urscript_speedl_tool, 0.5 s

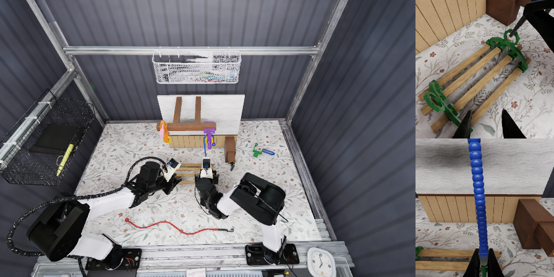R -8 766 482, -2 12 99, 100 1 2, 8. L -143 805 435, 56 61 56, 71 0 -70, 31. Camera 891, 0 77 64, 100 0 0

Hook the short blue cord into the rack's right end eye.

speedl(in_tool([0.008, 0.006, 0.002, 0.00, 0.01, 0.01]), a=5) # right
rq_move(255) # right
speedl(in_tool([0.000, 0.000, 0.000, 0.00, 0.00, 0.00]), a=5) # left
rq_move(169) # left
